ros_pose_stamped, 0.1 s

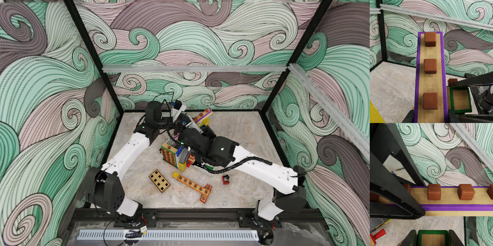R 293 -12 359, 93 -5 -36, 21 -75 63, 32. L 329 23 357, 12 -99 -10, -98 -13 17, 31. Camera -116 52 876, 65 1 -76, 0 -100 -1
right_pose: {position: {x: 0.2935, y: -0.0121, z: 0.3586}, orientation: {x: 0.776, y: 0.280, z: 0.521, w: 0.218}}
right_gripper: {position: 0.0323}
left_pose: {position: {x: 0.3292, y: 0.0228, z: 0.3570}, orientation: {x: 0.595, y: -0.443, z: 0.460, w: 0.488}}
left_gripper: {position: 0.0312}

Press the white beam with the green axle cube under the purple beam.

right_pose: {position: {x: 0.2842, y: -0.0118, z: 0.3622}, orientation: {x: 0.777, y: 0.279, z: 0.521, w: 0.218}}
right_gripper: {position: 0.0000}
left_pose: {position: {x: 0.3292, y: 0.0228, z: 0.3573}, orientation: {x: 0.595, y: -0.443, z: 0.460, w: 0.488}}
left_gripper: {position: 0.0000}
